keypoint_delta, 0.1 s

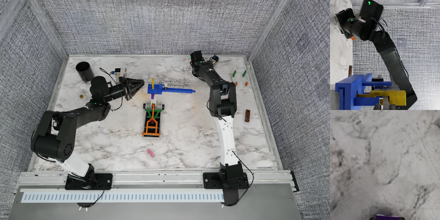R 279 905 729, 54 73 42, 70 -11 -70, 20. L -91 698 523, 90 1 43, 2 -100 -1, 8. Camera 923, 2 87 48, 100 -2 0

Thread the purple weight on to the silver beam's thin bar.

R512451482457526481438529521 L500500500500504500500495500
